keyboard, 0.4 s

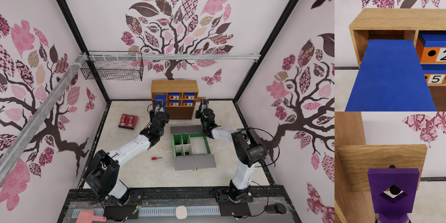R 249 719 637, 1 20 98, 100 -1 -1, 20. L -37 622 531, 1 19 98, 100 -1 -1, 64. Camera 890, 1 77 64, 100 -1 0

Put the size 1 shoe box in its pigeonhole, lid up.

R> f1 x5 L> a15 w12 q2 x5
